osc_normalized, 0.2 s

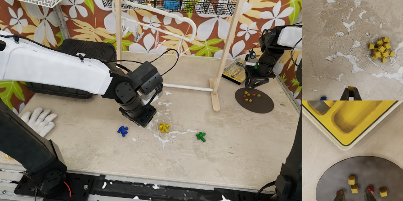R 473 -353 43, 13 2 -99, 14 -99 0, 24. L 220 82 61, 33 -22 -92, -55 -83 0, 7. Camera -162 38 539, 70 4 -71, 9 -100 3

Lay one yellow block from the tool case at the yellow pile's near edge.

[0.000, 0.000, 0.000, 0.000, 0.000, 0.000, 0.48, -0.034, -0.099, -0.021, 0.000, -0.002, -0.073, 0.94]
